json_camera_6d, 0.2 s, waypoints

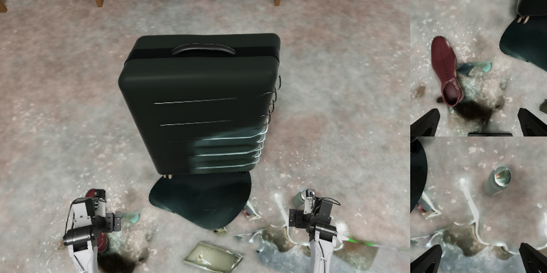R 391 316 1225, 2 3 100, 100 7 -3, 92. L -364 297 1130, 1 2 100, 100 0 -1, 92. Camera 1436, -1 -46 -89
{"right": {"position": [0.391, 0.316, 1.225], "rotation": [0.073, -0.997, 0.025, 0.997, 0.073, -0.026], "gripper": 0.092}, "left": {"position": [-0.364, 0.297, 1.130], "rotation": [0.003, -1.000, 0.016, 1.000, 0.003, -0.010], "gripper": 0.092}}

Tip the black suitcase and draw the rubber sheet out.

{"right": {"position": [0.421, 0.298, 1.278], "rotation": [0.096, -0.992, -0.077, 0.993, 0.101, -0.064], "gripper": 0.092}, "left": {"position": [-0.364, 0.297, 1.130], "rotation": [0.003, -1.000, 0.016, 1.000, 0.003, -0.010], "gripper": 0.092}}
